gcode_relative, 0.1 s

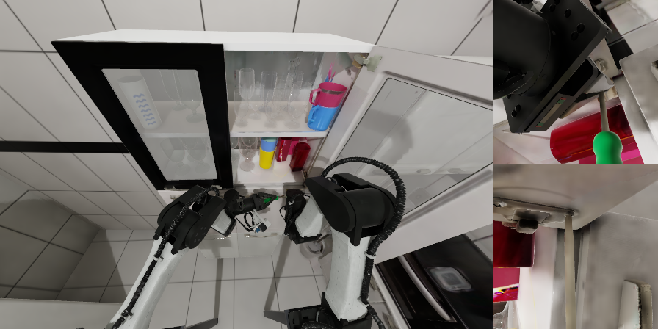R 413 -293 10, 83 -42 -36, -43 -8 -90, 4. L 378 -173 30, 19 -98 2, 42 6 -90, 52. Camera 54 -21 582, 69 -9 -72, -11 -99 2

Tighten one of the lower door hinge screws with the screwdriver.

T1 G91 G1 X0.0 Y0.0 Z0.0 A0.0 B0.0 C0.0 S0.0
T2 G91 G1 X-1.4 Y-1.0 Z0.3 A-2.2 B8.6 C-0.4 S52.8
